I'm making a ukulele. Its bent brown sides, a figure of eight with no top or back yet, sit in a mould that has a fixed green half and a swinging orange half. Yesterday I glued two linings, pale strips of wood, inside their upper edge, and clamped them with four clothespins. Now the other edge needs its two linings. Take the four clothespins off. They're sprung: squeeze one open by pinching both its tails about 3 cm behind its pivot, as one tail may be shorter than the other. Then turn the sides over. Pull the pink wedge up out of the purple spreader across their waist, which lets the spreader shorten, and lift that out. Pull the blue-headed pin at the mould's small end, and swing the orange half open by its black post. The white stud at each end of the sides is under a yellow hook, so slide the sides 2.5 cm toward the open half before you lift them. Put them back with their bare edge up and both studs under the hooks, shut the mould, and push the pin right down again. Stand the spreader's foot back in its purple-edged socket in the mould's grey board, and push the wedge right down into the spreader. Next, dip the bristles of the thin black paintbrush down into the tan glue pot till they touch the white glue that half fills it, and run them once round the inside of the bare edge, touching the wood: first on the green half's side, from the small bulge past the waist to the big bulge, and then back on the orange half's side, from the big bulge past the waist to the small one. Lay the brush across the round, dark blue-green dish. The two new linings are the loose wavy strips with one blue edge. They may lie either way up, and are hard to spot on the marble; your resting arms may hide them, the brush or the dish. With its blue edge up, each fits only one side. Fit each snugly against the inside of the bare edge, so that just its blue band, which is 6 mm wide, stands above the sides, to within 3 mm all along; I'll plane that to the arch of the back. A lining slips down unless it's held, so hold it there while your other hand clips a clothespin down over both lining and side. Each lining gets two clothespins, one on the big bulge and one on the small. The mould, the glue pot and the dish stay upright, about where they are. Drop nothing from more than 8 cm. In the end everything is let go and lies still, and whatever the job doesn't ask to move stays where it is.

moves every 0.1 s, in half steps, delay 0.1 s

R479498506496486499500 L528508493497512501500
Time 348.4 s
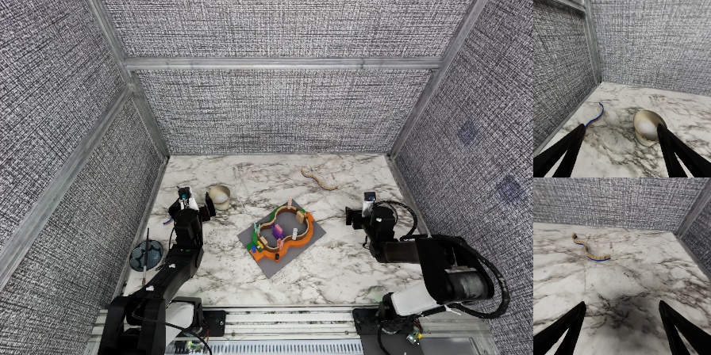C550 R590700380498544590600495505092 L433670371476515596597499525092

R458498513495472496500 L558514484496526501500
R455496514493470496500 L562516481495526502500
R445492517495464496500 L572516476495532502500
R436498514491458495500 L577520473494536504500
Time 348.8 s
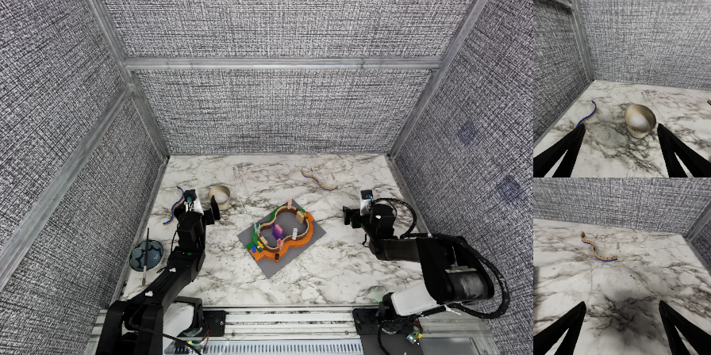C550 R586699382489545588599494516092 L440672369486517597599499514092

R442502510491462495500 L567520477494532504500
R438504508491458495500 L571522472494534504500
R434504507491456497500 L576522469494536504500
R441504505491460497500 L569518471496532505500
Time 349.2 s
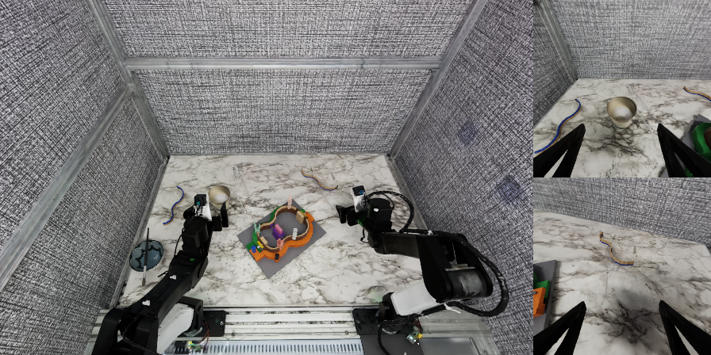C550 R578698384474548584594493534092 L451675365503520598600500497092

R435500503492458497500 L570518469496534505460
R432502500492454497500 L573520466496536507460
R439504500494460498500 L564518467496532505471
R437502498494458500500 L568520462496536505492
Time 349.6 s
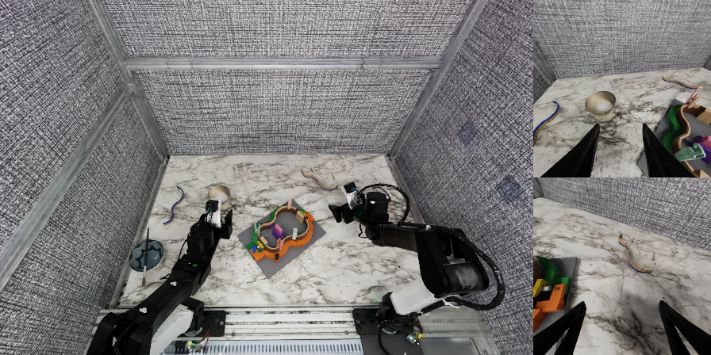C550 R569697385459550576586493551092 L462677361520523595598501480050

R434498496496454501500 L571522459496536505500
R442496497495458502500 L564520463496534505500
R436494495497456503460 L565520459496534505500
R434496490496454505460 L566518455498536506500
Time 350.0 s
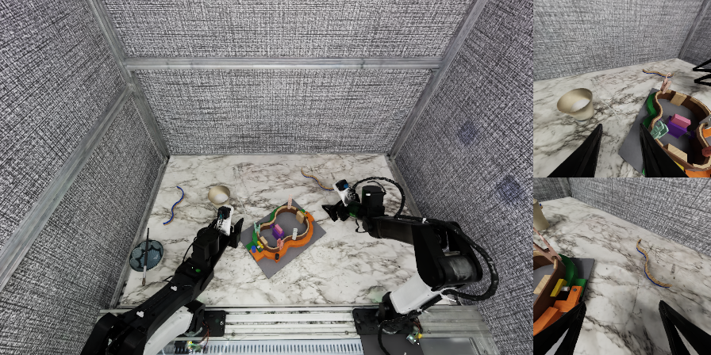C550 R562696386445550567575494566074 L472680356535526590593501464047

R440498490497458503472 L561516458499532504500
R438494489496456505493 L564518454498536506500
R435492486497454508500 L565518453498536506500
R441492486497460508500 L557516456499532504500
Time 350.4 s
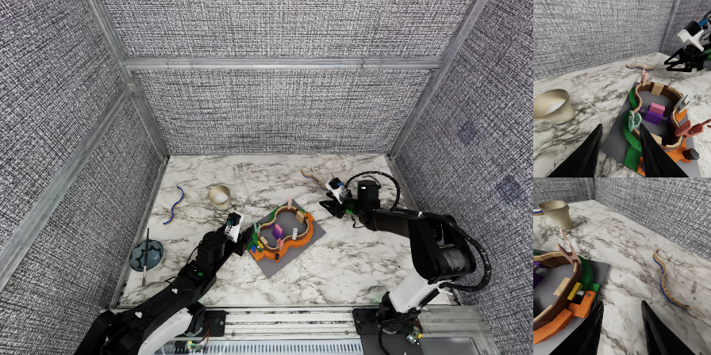C550 R554695387432549555561496579046 L482683350550528582585502448047

R440492484497458508500 L559520452499534504500
R437490480499454510500 L560524449496536505500
R446490484499460510500 L554518453499532504500
R448490480499460510500 L551510456501532503500
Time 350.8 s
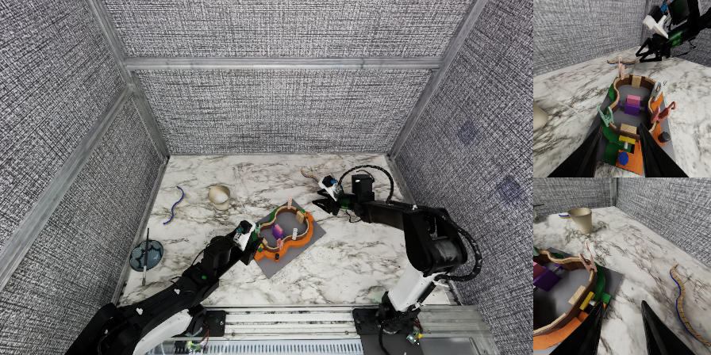C550 R545693387422546542545496589046 L492686342562532571575501434047

R453492477496464511500 L546510459502528501500
R453492482498466512500 L545508461502528501500
R460492482497468509500 L540504465504526499500
R472496482497476508500 L526496479505518498500
